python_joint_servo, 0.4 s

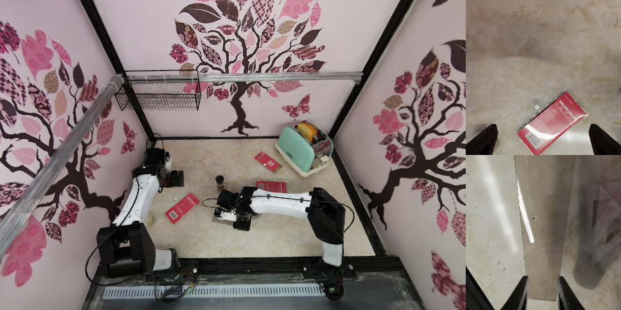R joints 63 111 82 -58 2 -15, 168 25 67, 5 3 -100, 98 -19 4, 29. L joints 6 79 63 -48 2 2, 327 338 165, 45 3 -89, 8 -100 1, 92. Camera -129 64 881, 64 -1 -76, -2 -100 -1
right.servo_j([1.102, 1.941, 1.429, -1.017, 0.028, -0.261])
right.gripper.move(0.029)
left.servo_j([0.104, 1.384, 1.103, -0.834, 0.043, 0.028])
left.gripper.move(0.092)

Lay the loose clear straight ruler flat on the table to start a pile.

right.servo_j([1.191, 2.050, 1.511, -1.030, 0.021, -0.341])
right.gripper.move(0.025)
